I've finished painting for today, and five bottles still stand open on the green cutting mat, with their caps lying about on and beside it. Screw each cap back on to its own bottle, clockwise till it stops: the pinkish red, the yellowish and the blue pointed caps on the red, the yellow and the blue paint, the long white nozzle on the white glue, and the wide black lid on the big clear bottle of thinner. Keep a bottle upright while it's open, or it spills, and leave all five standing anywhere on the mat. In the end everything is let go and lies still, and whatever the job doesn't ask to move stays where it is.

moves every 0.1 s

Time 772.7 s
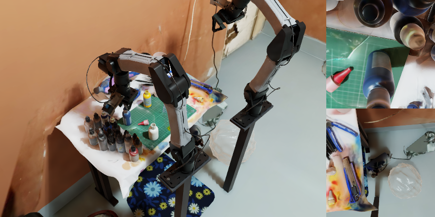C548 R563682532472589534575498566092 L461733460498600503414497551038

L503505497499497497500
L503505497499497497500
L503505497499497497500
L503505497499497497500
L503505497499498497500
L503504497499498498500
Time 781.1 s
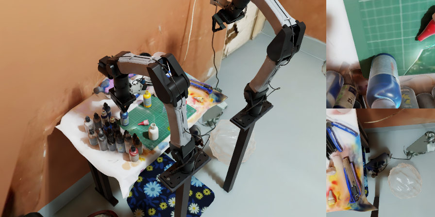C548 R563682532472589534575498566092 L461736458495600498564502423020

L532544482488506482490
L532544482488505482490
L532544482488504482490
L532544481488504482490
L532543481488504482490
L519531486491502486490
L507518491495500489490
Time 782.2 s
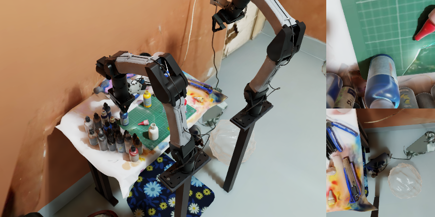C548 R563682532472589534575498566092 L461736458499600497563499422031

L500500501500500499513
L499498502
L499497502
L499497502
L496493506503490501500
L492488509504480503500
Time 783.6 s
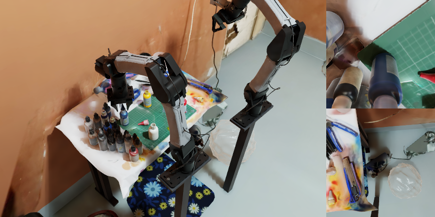C548 R563682532472589534575498566092 L460735459501600498597500523038

L499493503502467500500
L503499500500481499500
L502499500501490499500
L502499500501495500500
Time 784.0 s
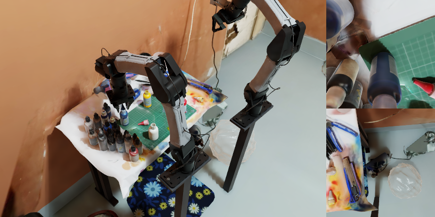C548 R563682532472589534575498566092 L461735459501600498591500542038

L502499500501497499500
L503498500
L502498500
L501497501
L501498501
L501498501
L501498501
L501498501
L501498501
L501498501
L501498501
L501498501
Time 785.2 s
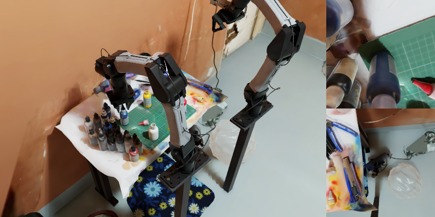C548 R563682532472589534575498566092 L461736459502600498590499543038

L501498501
L500498501
L500498500
L500498500
L500498500
L500498500
L500498500
L500498500
L500498501
L500498501
L500498501
L500499502500500501500
L500500503500499502500
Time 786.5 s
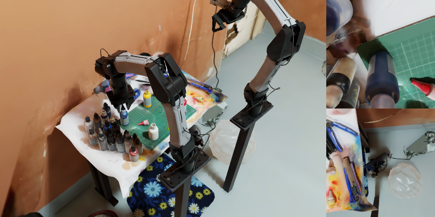C548 R563682532472589534575498566092 L461736459503600498589498545038

L500501503
L501501502
L500501501
hold
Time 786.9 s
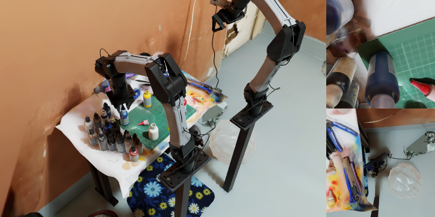C548 R563682532472589534575498566092 L461736459503600498589498546038

hold
hold
hold
hold
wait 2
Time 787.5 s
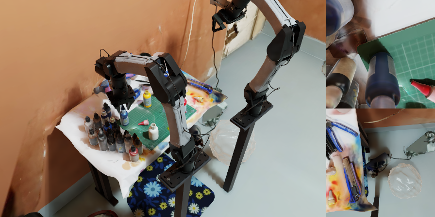C548 R563682532472589534575498566092 L461736459503600499589498546038

L499500500500501501470
L500500500500501501470
L500499500500501501487
L500499500500501501489
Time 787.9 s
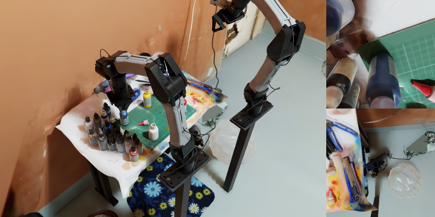C548 R563682532472589534575498566092 L461736459502600498589499546020

L500499500500501501489
L500499500500501501489
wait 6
L502505498499500498490
L504511496497500495490
L506516494496500494490
L508521493495500492490
L508520493495520492490
L508520493496539492490
L507520493496554492490
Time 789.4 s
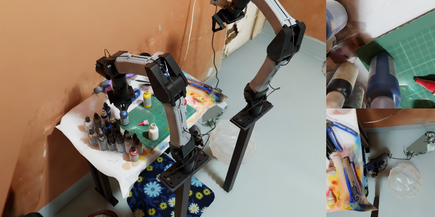C548 R563682532472589534575498566092 L461736459501600498596499528020

L507520493496562492490
L510527490494554489490
L514534487492544487490
L517540484491535485490
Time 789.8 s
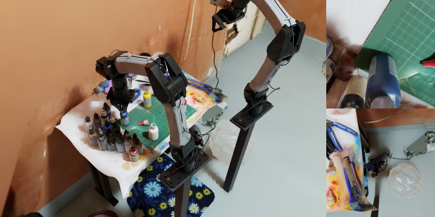C548 R563682532472589534575498566092 L461736458500600497599499483020

L520547481489531482490
L520546481488529483490
L519544482489528483490
L519542482490528484490
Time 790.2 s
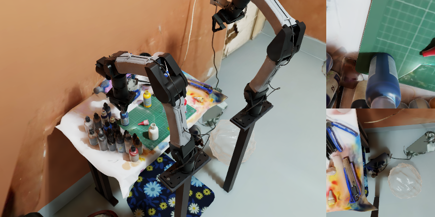C548 R563682532472589534575498566092 L461736458500600497589499455020

L519542483490528484490
L519543483489528483490
L519544483489528483490
L518542483490528484490
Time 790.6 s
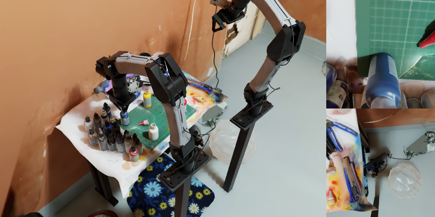C548 R563682532472589534575498566092 L461736458499600498578499437020

L518542484490528484490
L518542483489521484490
L518542483489514484490
L518542484488509485490
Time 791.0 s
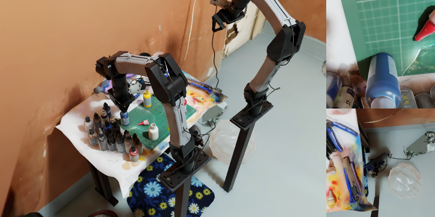C548 R563682532472589534575498566092 L461736458499600498564499423020

L518542484488506485490
L518542484488505485490
L517542483488504485490
L517542483488503485490
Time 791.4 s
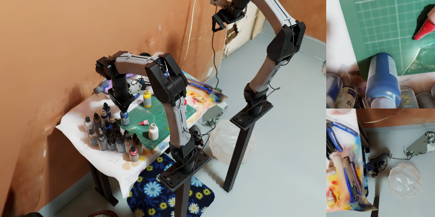C548 R563682532472589534575498566092 L461736458499600498562499422020

L518542484488503485490
L513530488492501489490
L509518491495500493490
L505510495497500496490
L500499499500500499490
L500500499500500499519
L500500499500500499519
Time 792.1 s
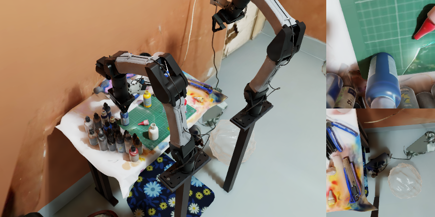C548 R563682532472589534575498566092 L461736458498600498562499421026

L501500498500500498513
hold
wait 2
L498487503502500500500
L493473506504499503500
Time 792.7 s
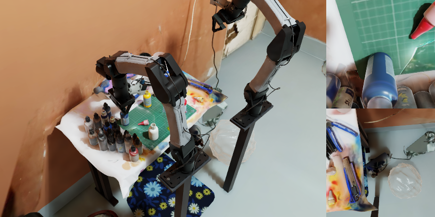C548 R563682532472589534575498566092 L461736457499600497561498421038

L493456508504498504500
L494445509505496504500
L500451507503484507500
L505462507501473509500
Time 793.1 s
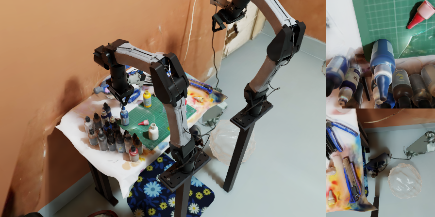C548 R563682532472589534575498566092 L461722458497600497567500425038

L514483502498457511500
L520499499496446513500
L523506494498437516500
L521508494501432520500
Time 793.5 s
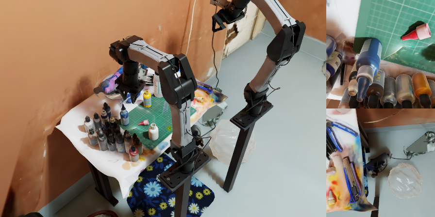C548 R563682532472589534575498566092 L468722458489599490589505455038

L518505495506430524500
L516503496510430526500
L515502496515431527500
L514502496519432529500
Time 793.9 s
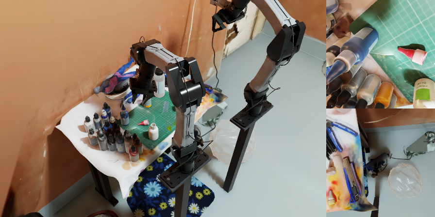C548 R563682532472589534575498566092 L477725458473595484593530523038

L514502496524434529500
L513501496528436530500
L513501497533438529500
L513500498537440529500
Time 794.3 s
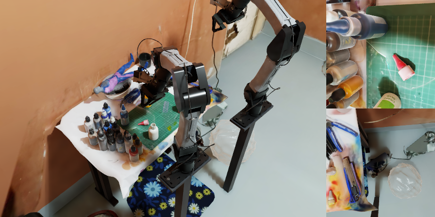C548 R563682532472589534575498566092 L484728458456589487554538575038

L512501498540444527500
L510501498543447526500
L506508498537457521500
L502514499530466517500
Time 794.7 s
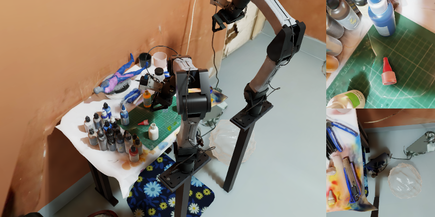C548 R563682532472589534575498566092 L489731459441581494509513599038

L498520498519477511500
L497523498511486508500
L496520498505492505500
L497517498500495504500
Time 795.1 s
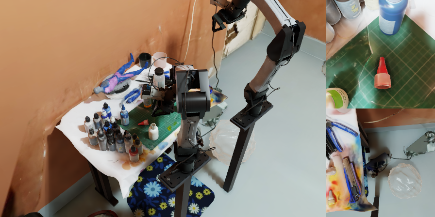C548 R563682532472589534575498566092 L489738458438578497494499600038

L497509498499497503500
L496505498498498503500
L496503498498499503500
L497502499498499503500
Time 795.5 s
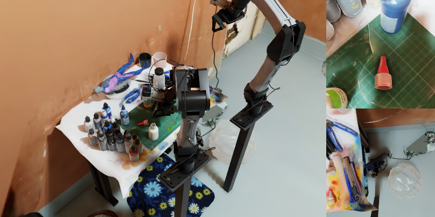C548 R563682532472589534575498566092 L489739458438578496493499600038

L497502499498499503500
L497502499498499503500
L497502499498499503500
L497502499498499503500
L497502499498499503500
L497502499498499503500
L497502499498499503500
L498501499499499503500
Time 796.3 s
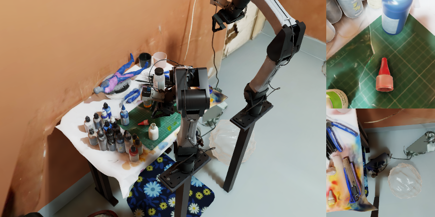C548 R563682532472589534575498566092 L489740458437577495493501600038

hold
hold
hold
hold
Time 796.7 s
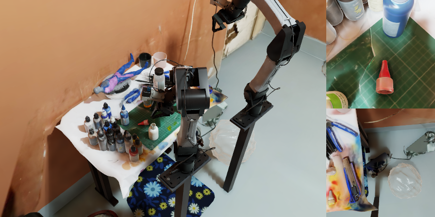C548 R563682532472589534575498566092 L488740458435576495492500600038

hold
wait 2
L497504500
L495508499
L490517499499501500500
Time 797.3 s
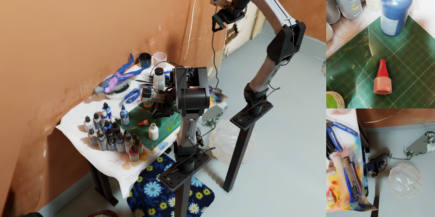C548 R563682532472589534575498566092 L488742459435576496492498600038

L486523498
L484526495496501501500
L485525494495502501500
L488519495495502501500
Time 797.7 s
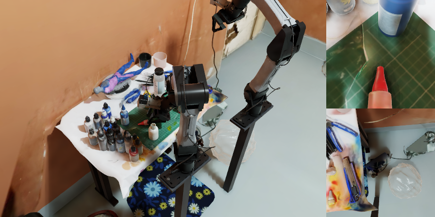C548 R563682532472589534575498566092 L484750459434575497492497600038

L490513495495502500500
L492507497497501500500
L494505497
L496502498
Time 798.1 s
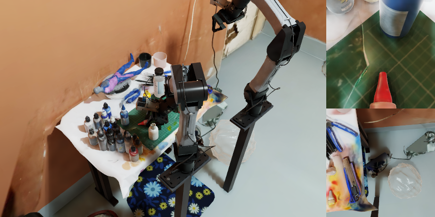C548 R563682532472589534575498566092 L483753458434575496493499600038

L497501499
L497500500
L497500500
L497499500
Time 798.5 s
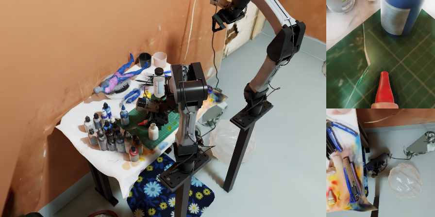C548 R563682532472589534575498566092 L483754458434575495493500600038

L497499500
L497499500
L497499500
L497499500
L497499500
L498499500
L498499501
L499499501
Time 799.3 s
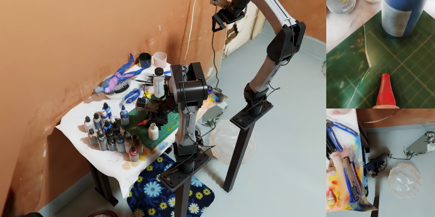C548 R563682532472589534575498566092 L482754457434575495493501600038

L499499501
L499499501
L499499502
hold
L499499501
hold
hold
hold
L499499502
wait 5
L500499502501500500471
L500499502501500500471
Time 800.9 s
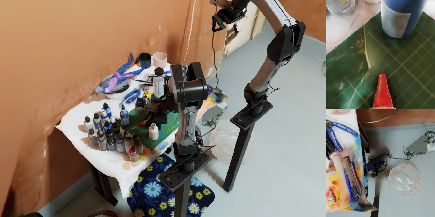C548 R563682532472589534575498566092 L482754457434575495493501600022

L500499501501500500486
L500499501500500500489
L500499501500500500489
L500499501500500500489
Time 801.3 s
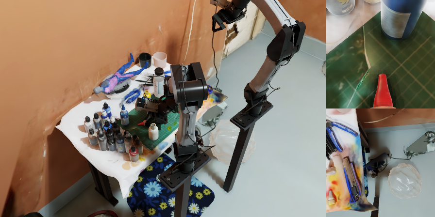C548 R563682532472589534575498566092 L482754458434575495493501600021

L501487508503501500490
L501476514505502501490
L514472510504510500490
L528473503502517500490
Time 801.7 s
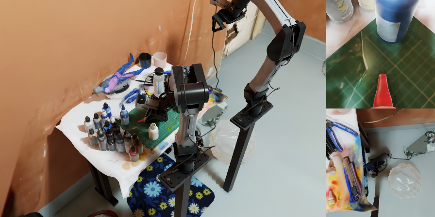C548 R563682532472589534575498566092 L482750458434575496494500600021

L547481500501528499490
L559493497500535498490
L553504496499531498490
L542512496498525498490
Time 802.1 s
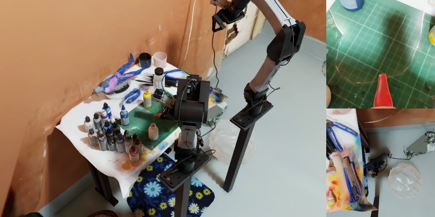C548 R563682532472589534575498566092 L500745460437575522531498595021

L524517494497514499490
L512516495497507499490
L505511496498503498490
L503508495498501498490
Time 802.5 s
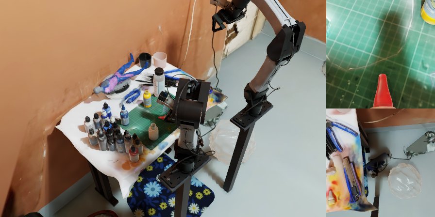C548 R563682532472589534575498566092 L504749460439575526538500592021

L503506495
L503505495
L504505495
L504505495
L504505496
L503505495
L503505495
L504505495
L504505496
L504505495
L503505495
L503505495
L503505495
L504505496
L504505496
L504505495
L504505495
L504505496
L503505495
L503505495
L504505495
L504505496
L504505496
L503505495
L503505495
L505507495
L506509495499503498490
L506513494498502498490
L506516492497502498490
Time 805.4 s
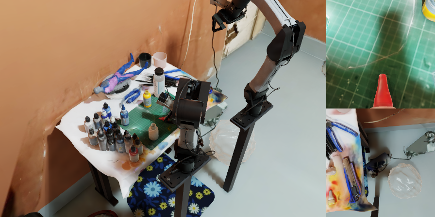C548 R563682532472589534575498566092 L504750460439575526539499592021

L506516493497502498490
L505515493498502498490
L505512494499502498490
L504510494
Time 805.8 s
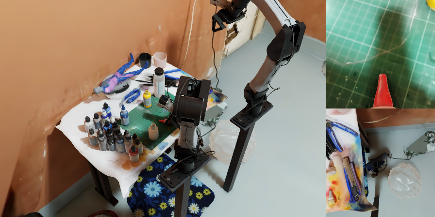C548 R563682532472589534575498566092 L505753459440575526539500592021

L504507494
L503506495
L503506495
L503506495
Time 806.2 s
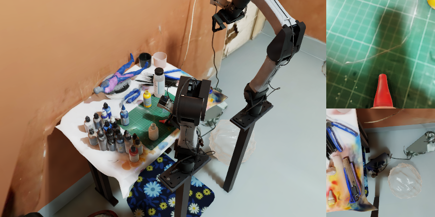C548 R563682532472589534575498566092 L505754459440575526540500592021

L504505495498501498519
L504505495498501498519
L504505495498501498513
L504505495
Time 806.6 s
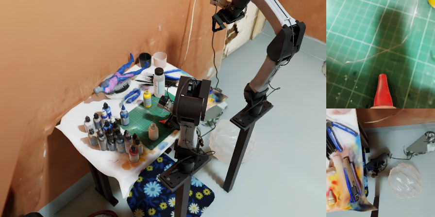C548 R563682532472589534575498566092 L505754459440576526540500592039

L503505495
L503505495
L504505495
L504505495
L504505495
L503504495
L503504495
L504504496
L504504496
L504504496
L504504496
L504504496
L503504496
L503504496
L503504496
L503504496
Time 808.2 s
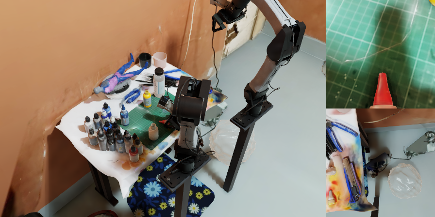C548 R563682532472589534575498566092 L505754459441576526540500592039

L502504496
L502503496
L502503496
L502503496
L502503496
L502503496
L502503497
L502503497
L502503496
L501503496
L501503496
L502491502500500499500
L503478508502500498500
